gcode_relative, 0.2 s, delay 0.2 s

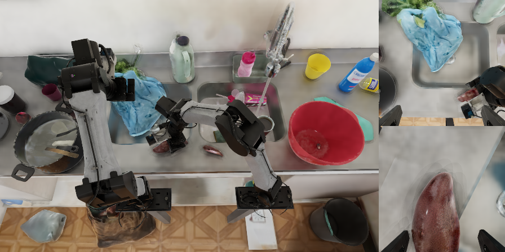R 229 142 158, -16 34 -93, 89 45 1, 81. L 280 278 457, 50 1 -87, 0 -100 -1, 95. Camera -152 44 1037, 47 1 -89, -2 -100 -2

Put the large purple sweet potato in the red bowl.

T1 G91 G1 X0.0 Y0.0 Z0.0 A0.0 B0.0 C0.0 S80.2
